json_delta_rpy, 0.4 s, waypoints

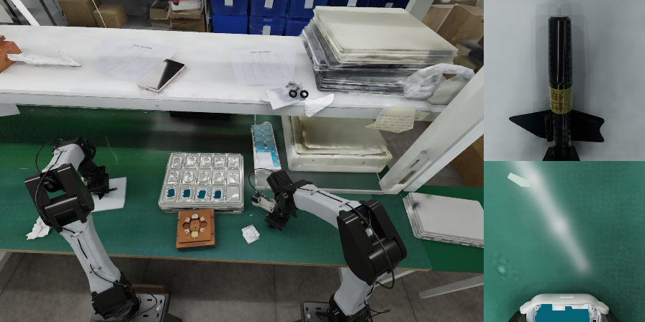R 294 -132 654, 7 15 -99, 87 -49 -1, 50. L 384 531 657, 0 -1 -100, 92 38 -1, 8. Camera -69 -8 1466, 62 1 -79, 4 -100 2

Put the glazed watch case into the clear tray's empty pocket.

{"right": {"position": {"x": 7.5, "y": 10.3, "z": 102.6}, "rotation": {"roll": 3.1, "pitch": -5.2, "yaw": 1.3}, "grip": 0.10}, "left": {"position": {"x": -25.8, "y": -2.3, "z": 44.7}, "rotation": {"roll": 1.0, "pitch": -0.6, "yaw": -3.0}, "grip": 0.00}}
